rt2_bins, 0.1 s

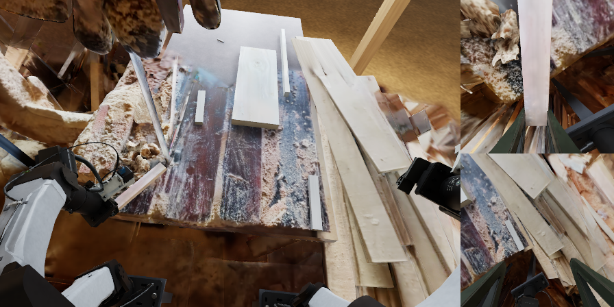R 219 -405 308, 41 -22 -88, -48 -87 -1, 92. L 186 301 83, 20 -13 -97, -58 -82 -1, 29. Camera -2 -1 700, 56 -1 -83, 9 -99 7

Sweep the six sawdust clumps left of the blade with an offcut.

0 128 128 128 128 128 128 0 126 127 117 130 131 131 255
